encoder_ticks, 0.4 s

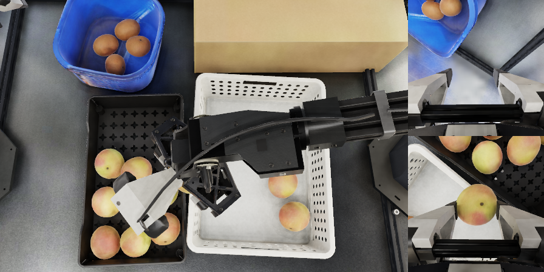R joints 4 21 -6 0 71 -35, -35 8 130, -1 8 -100, 77 63 5, 50. L joints 61 -33 47 1 46 124, 246 324 182, 43 -25 -87, -34 85 -41, 61. Camera -127 -1 691, 28 -3 -96, -1 -100 2
2093,2283,1981,2044,2856,1649,50,2742,1671,2587,2063,2570,3463,61

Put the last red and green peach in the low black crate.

2041,2386,1833,2039,2934,1813,43,2742,1671,2587,2063,2570,3463,60
